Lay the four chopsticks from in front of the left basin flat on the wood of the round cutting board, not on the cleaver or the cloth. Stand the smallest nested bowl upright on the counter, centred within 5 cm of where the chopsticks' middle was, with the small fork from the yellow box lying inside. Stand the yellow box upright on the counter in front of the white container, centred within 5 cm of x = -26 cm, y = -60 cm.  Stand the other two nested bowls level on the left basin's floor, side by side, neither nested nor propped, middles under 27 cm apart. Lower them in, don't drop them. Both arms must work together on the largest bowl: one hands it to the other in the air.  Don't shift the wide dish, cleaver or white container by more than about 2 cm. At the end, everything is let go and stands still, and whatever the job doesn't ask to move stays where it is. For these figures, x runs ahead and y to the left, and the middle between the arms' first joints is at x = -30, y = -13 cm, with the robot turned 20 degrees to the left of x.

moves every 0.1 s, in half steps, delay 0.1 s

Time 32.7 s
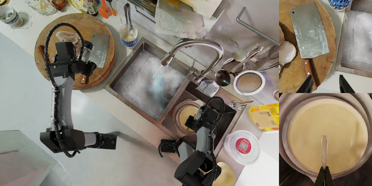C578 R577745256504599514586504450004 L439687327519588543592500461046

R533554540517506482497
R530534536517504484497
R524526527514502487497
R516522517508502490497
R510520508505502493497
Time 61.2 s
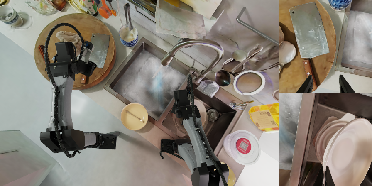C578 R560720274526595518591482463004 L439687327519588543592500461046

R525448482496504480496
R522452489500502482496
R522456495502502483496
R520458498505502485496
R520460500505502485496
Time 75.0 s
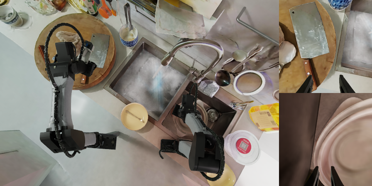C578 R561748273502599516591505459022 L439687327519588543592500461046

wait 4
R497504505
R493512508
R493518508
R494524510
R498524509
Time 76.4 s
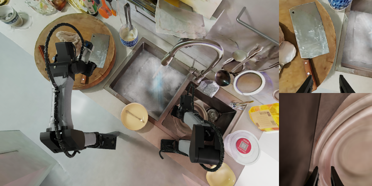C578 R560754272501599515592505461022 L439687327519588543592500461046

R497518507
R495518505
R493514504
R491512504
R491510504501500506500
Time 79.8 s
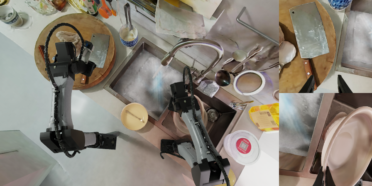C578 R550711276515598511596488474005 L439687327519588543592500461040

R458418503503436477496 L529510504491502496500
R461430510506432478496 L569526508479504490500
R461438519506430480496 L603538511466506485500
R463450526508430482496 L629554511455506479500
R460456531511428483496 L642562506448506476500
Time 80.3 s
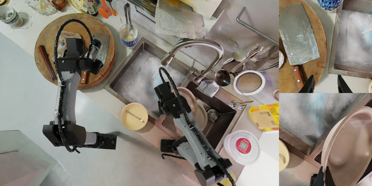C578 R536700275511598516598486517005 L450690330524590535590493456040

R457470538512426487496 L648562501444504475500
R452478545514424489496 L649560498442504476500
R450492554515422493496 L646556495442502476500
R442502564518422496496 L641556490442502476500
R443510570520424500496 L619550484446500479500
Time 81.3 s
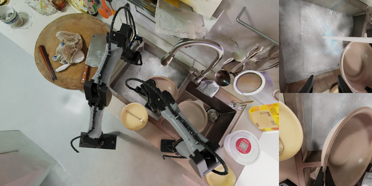C578 R519708283498599517552487584005 L499707336547588488578453459040

R487488546519482502496 L518516480477498497500
R489486543519486502496 L517520482479500498500
R491486543519488502496 L517520482480500500500
R491484543519490502496 L514520481482500500500
R493484542519494502496 L512520479482500500500
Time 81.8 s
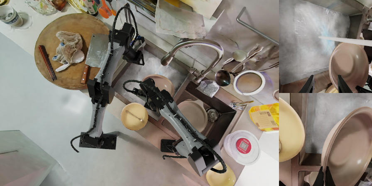C578 R517710284495598517541487590005 L502707336549586484577449461040

R493482544519496502496 L508520480482500500500
R495480542519498502496 L507518484484500499500
R497478542519500502496 L505520485486498501500
R496478540519500502496 L502520481486498501500
R496478540519502502496 L502518481486498501500
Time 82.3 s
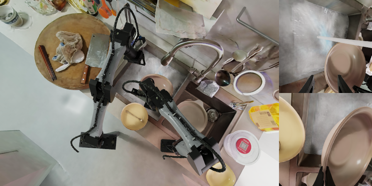C578 R517711285494598517538487591005 L503708336549585481577448463040

R498478539519502502496 L503508485490500500500
R498478539517502502496 L506500490494500499500
R498478539517502502496 L506500490494500499500
R498478539519502502496 L506502490494500499500
R498476539519502502496 L503508487492500500500
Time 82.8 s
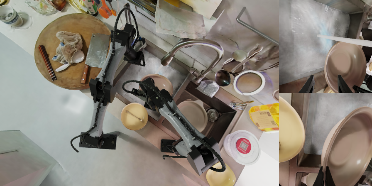C578 R517711285494598516538487592005 L503709335549585481577448463040

R498476539519502502496 L503508487490500500500
R498476537519502502496 L503510487490500500500
R498476539519504502496 L503508487490500500500
R498476537519504502496 L501512487490500500500
R498476539519504502496 L501514487490498500500
R500500500500500500496 L500500500500500500500
hold
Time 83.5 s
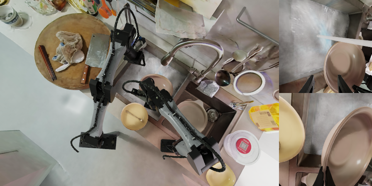C578 R517711285494598516538487592005 L503709335549585481577448463040

L500494500
R501490514506502499496 L500496500
R499484523510502500496 L500496498
R499482525513502501496 L500496498
R499482525513502501496 L499496496
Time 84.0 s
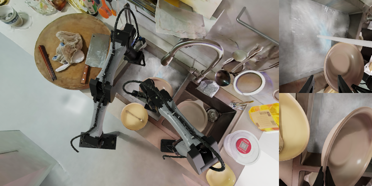C578 R517713282494599511537492592005 L503709336549585481577448463040

R499482525513502501496 L499498496
R499482525513502501496 L501510485496500499500
R499482525513502501496 L501522475491498498500
R497482523513502501496 L504536460487498495500
R496484521510502500496 L510532461487496488500
R498484519510502500496 L514530462489496486500
R499484516508502500496 L518532461488496484500
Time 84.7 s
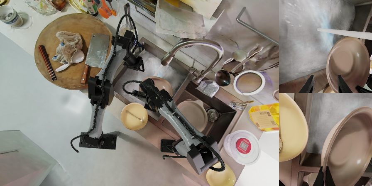C578 R517713283494599513537490592005 L502718329549583474577445468040

R499484516508502500496 L520532461489496486500
R498484517508502500496 L522532458489496486500
R497484515508500500496 L525522462496496489500
R497484515508502500496 L525514466498498490500
R497484515508502500496 L526504476502498491500
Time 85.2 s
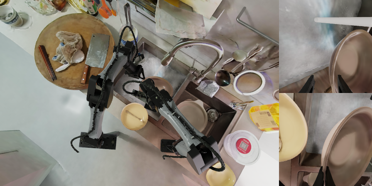C578 R517713283495599513537490592005 L503729320553578467575439475040

R499484516508502500496 L523498483502498491500
R498484517509502502496 L515496486501498494500
R498484517509502502496 L512494487
R497484515509502502496 L510490488
R497484515507500503496 L509490486
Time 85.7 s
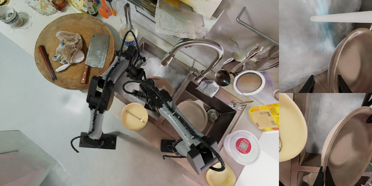C578 R517713283495599513537490592005 L506732318554578469574438473040

R497486515506500501496 L507486486
R497486513506500501496 L506484489
R497486513506500501496 L504484489
R497486513506500501496 L504484489
R497486513506500501496 L504484489
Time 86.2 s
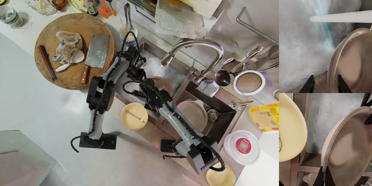C578 R517713283494599513537490592005 L507732318555578470574438473040

R497486513506502501496 L504484489
R499486513506502501496 L503484487
R500492508 L501486487
R501496506 L501488487
R501496504 L502492489
R501496506 L502492489
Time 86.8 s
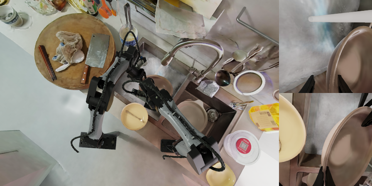C578 R517712284494599515537488592005 L507731317556578470573437473040

R501496506 L502492489
R501496506 L502492489
R501496504 L502492489
R501496504 L502492489
R501496504 L500492490
R501496504 L500494492
R501496504 L499496494
R501496504 L499498496
R499496504 L497500495
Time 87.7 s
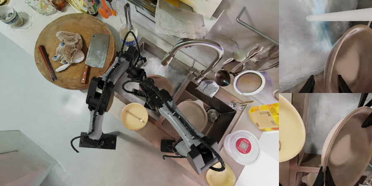C578 R517712284494599516537488592005 L507730317556577469573437474040

R498496502 L497500497
R498496502 L499500496
R498496502 L499500496
R498496502 L497500497
R498496502 L497500497
R498496502 L497500497
L497500497
L497500497
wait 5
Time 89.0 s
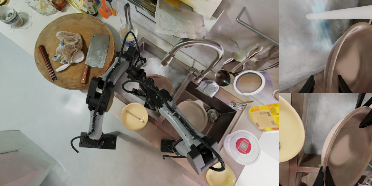C578 R517711285494599516538487592005 L507730316556577468573437475040

L500500500500500500460
L500500500500500500460
L500500500500498500483
R508504498 L500498500501500496493
R508506498 L500496500501502494494
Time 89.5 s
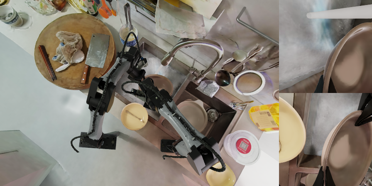C578 R516711285493598517536486592005 L508731315554578469575439475007

R508506498 L500494502503502493494
R508506498 L498492502503504493494
R508506498 L500492502503504493494
R508506498 L500492502503504493494
R508506498 L500492502503504493494
R508506498 L500492502503504493494
R508506498 L500492502503504493494
R508506498 L500492502503504493494
R508506498 L500492502503504493494
R508506498 L500492502503504493494
R508506498 L500492502503504493494
R507506496 L500492502503504493494
R507506496498502498540 L500492502503504493494
R508506498498502498540 L500492502503504493494
R503506493498498498540 L500492500
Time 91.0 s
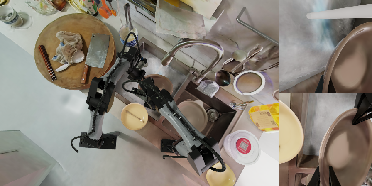C578 R517710287494598519541485590029 L507731316554578469574438473006

R483510477492486500517 L507492496496496499495
R478504472490482500510 L512492491494496499495
R475498469488478503500 L512492491492494500495
R472482465488478503500 L512492491492492500495
R470466464488478503500 L512492491490492500495
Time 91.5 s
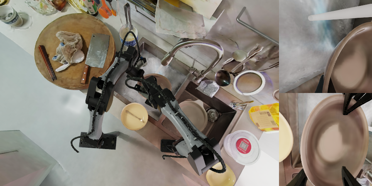C578 R520709289497597522546481587059 L506731317555578470572438469006

R471452459488478503500 L513492493490492500495
R470446457489478504500 L513492493492492500495
R481446443489484504500 L515504505504494501495
R495452429486490503500 L516514515516496501495
R505466421486498503500 L517532533541498499495
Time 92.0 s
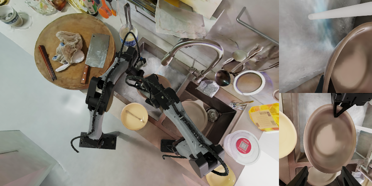C578 R520698288496597526549479585059 L506733316555578470572438469006

R511476420489502504500 L520540553562500501495
R509490427487500505500 L518554555573500498495
R506504431486498503500 L522562557577500498495
R499518441482492500500 L517570533560496495495
R495522448481490498500 L516570517544494495495
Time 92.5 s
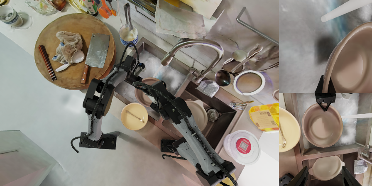C578 R525690281496595531561478576059 L502747315552584488571449452006

R492522453482488500500 L516562519533492493495
R490520455484486499500 L522558524527490492495
R490520455484484499500 L524552526521492493495
R487518458484484499500 L523556520513490495495
R487520460484482499500 L521548520510490498495
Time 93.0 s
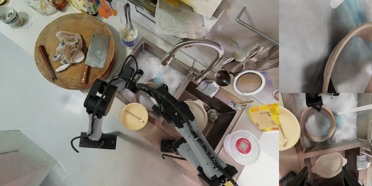C578 R528689279497595531565478573059 L501759312554584499570455444006

R485520460484482499500 L520538518508490498495
R485522460484482499500 L518530519506490499495
R486520462484482499500 L518528517503490497495
R486522462483480498500 L518526517503490497495
R484522465483480498500 L517526515503490497495
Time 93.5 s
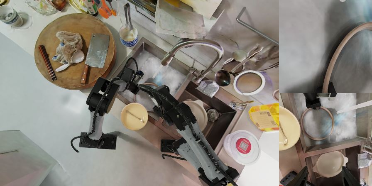C578 R528689277497595532568479570059 L501764313554584501570456443006

R484522465483480498500 L518522517503490497495
R484522465484480499500 L518520517503490497495
R484522465484478499500 L517518515503490497495
R482522465483478498500 L517516515502490498495
R481522467483478498500 L517514515502490498495
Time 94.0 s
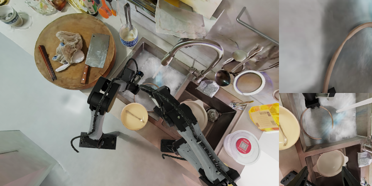C578 R529688277497595532569478569059 L501766313554584501569456443006

R479522468483478498500 L517514515502490498495
R481522467483478498500 L517514515502490498495
R479522468483476498500 L517514515502490498495
R479522468483476498500 L517514515502490498495
R479522468483476498500 L517514515502490498495
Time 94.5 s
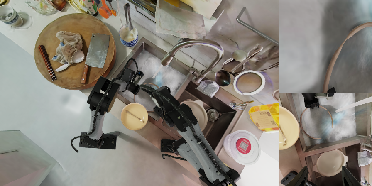C578 R529688277497595533569478569059 L501766313554584501569456443006

R479522468483476498500 L517510515502490498495
R479522468483476498500 L514502515502490500495
R479522468483476498500 L510496518504492499495
R480520472484478499500 L506496517502492500495
R485516479486482501500 L503496516502494500495
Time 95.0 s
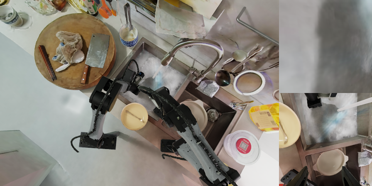C578 R529689275498595530566479572059 L503768313554584501570456444006

R489512488490488500500 L503496516502494500495
R492510491494492501500 L505498513502494500495
R492508493494494499500 L503498514502494500495
R493508495496494501500 L503498514502494500495
R493506495496494501500 L505496513502494500495
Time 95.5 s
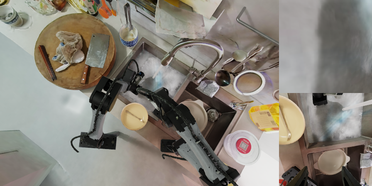C578 R528690273497596527564481575059 L503768313554584502570456444006

R493506497496494501500 L505498513502494500495
R491504498496494501500 L505498513502494500495
R491504498496494501500 L505496513502494500495
R491504498496496501500 L505496513502494498495
R491504498 L505498513502494498495
R491504498496496501500 L505498513502494500495
R493504497496496501500 L505498513502494500495
R493504497496494501500 L504498511502494500495
R493502497 L503498512502494500495
R493502497 L504496511502494500495
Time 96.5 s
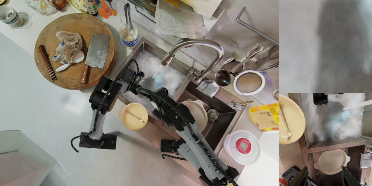C578 R528691273497596526563482575059 L503768313554584502570456444006

R493502497 L504498511502494500495
R493502497 L504498511502494500495
R493502497 L504496511502494500495
R495502497 L503498512502494500495
R495502497 L503498512
R496502499 L504498511
R496502499 L504498511
R496502499 L504498511502494498495
R496500499 L503498512
R496500499 L504498509
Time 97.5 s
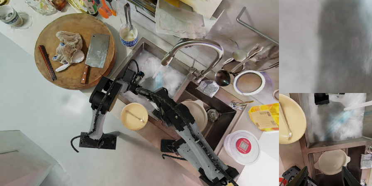C578 R528691273496597526563482576059 L503768313554584503570456444006

L504498509
R496500499 L502498510
R496500499 L502498508
L502498508
L504498507500494500540
L502498508500494500540
L500500508500494502527
L493506508501494506500
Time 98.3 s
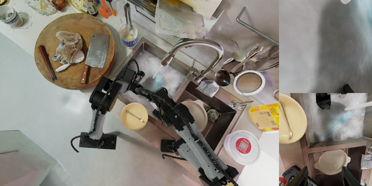C578 R527691273496597525562483577059 L505767314557582502569454444044

L485492514502494508500
L475476518502494510500
L463442526502494510500
L452412533503494512500
L439380542507494513500
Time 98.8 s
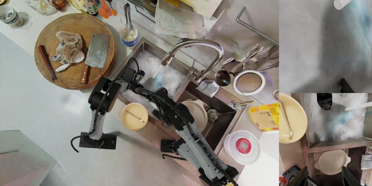C578 R527691273496597525562483577059 L504762314558581501568452445044

L432368537508494517500
L426362516509494523500
L421360503508492527500
L415358496507490533500
L410356499508486537500
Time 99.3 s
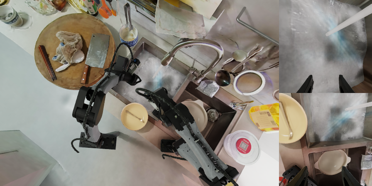C578 R527691273496597525562483577059 L497732323558581511570457443044

L411372497508486537500
L414392492504486538500
L424428488499488535500
L432452488499488531500
L440476486496490528500
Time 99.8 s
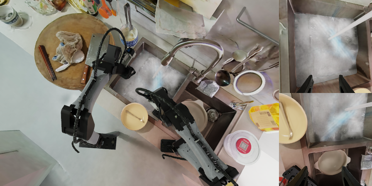C578 R527691273496597525562483577059 L488704325549584520576469443044

L446484489497490525500
L454484496501492522500
L459484499504492520500
L459484501506492519500
L460484503506492519500
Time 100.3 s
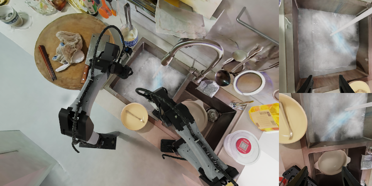C578 R527691273496597525562483577059 L485701324545587518578471445044

L462484504506492517500
L462486506506492517500
L464490506506492517500
L466492505506494517500
L466492505506494517500
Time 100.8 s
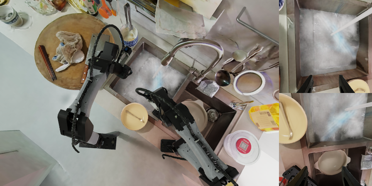C578 R527691273496597525562483577059 L484700323544588519579472445044

L466492505505494515500
L466494505505494515500
L468496505505492515500
L468496505505492515500
L468496505505492515500
L468496505505492515500
L468496505505492515500
L468496505505492515500
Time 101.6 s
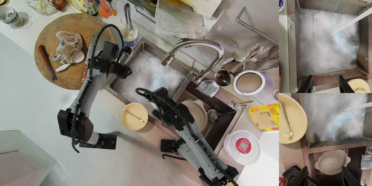C578 R527691273496597525562483577059 L484699324544588519579473445044

L472496504505494513500
L478500503503496512500
L486502503502498508500
L490504502501498506500
L492504502
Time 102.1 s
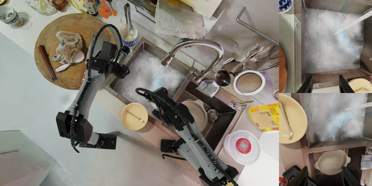C578 R527691273496597525562483577059 L481698324539589522581477446044

L492504502
L494504501
L494504501
L494504501
L494504501
L494504501
L494504501
L494504501
L496504501
L496504501
L498504500
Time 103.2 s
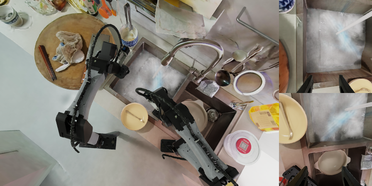C578 R527691273496597525562483577059 L481698324538590523582479447044

hold
hold
hold
hold
hold
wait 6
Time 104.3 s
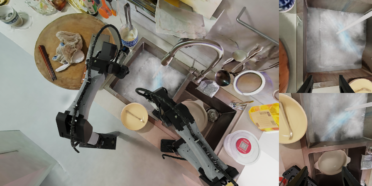C578 R527691273496597525562483577059 L480699324537590523582479447044

hold
hold
hold
hold
hold
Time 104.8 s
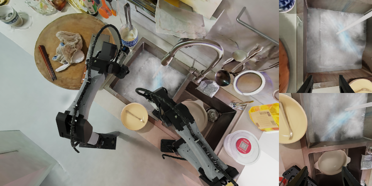C578 R527691273496597525562483577059 L480699324538590523582479447044

done
